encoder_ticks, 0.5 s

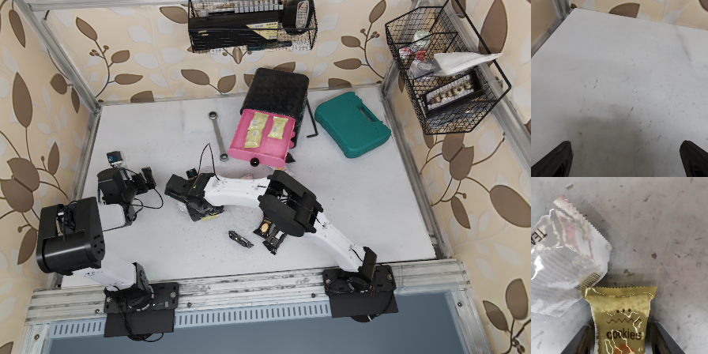R joints 64 135 106 -48 14 41, 260 132 16, 31 10 -94, 35 -94 2, 46. L joints 10 89 23 34 5 -4, 373 357 70, 85 6 -52, 14 -98 11, 90. Camera -193 -37 969, 50 -3 -87, -8 -100 -1
2775,3589,3259,1505,2208,2519,46,2165,3058,2309,2441,2100,1998,90

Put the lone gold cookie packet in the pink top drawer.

2774,3590,3257,1510,2207,2513,36,2165,3058,2309,2441,2100,1998,90
